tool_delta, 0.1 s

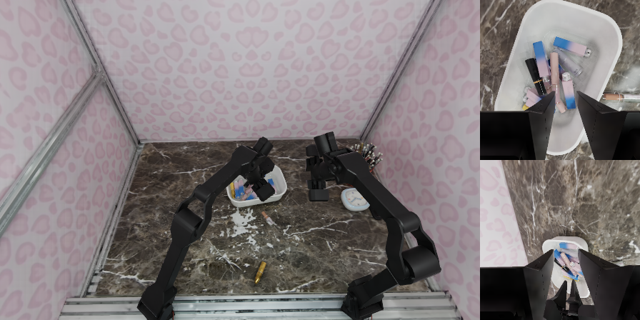R 241 691 500, -15 86 48, 1 49 -87, 31. L 59 779 525, 17 95 25, 55 12 -83, 27. Camera 884, 0 77 64, 100 0 0

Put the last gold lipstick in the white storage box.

R500500500500500500501 L501500497500500500501
